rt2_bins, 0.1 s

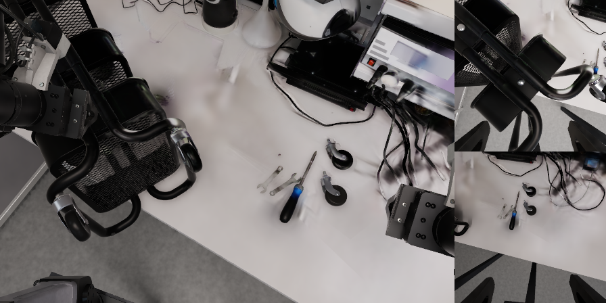R 287 -255 460, 45 10 -89, 6 -99 -8, 82. L 274 296 470, 48 -1 -88, 8 -99 6, 83. Camera 70 -39 969, 39 13 -91, 32 -95 0

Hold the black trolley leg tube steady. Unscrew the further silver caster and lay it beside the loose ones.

0 129 136 125 137 130 131 42 129 131 128 123 127 132 41
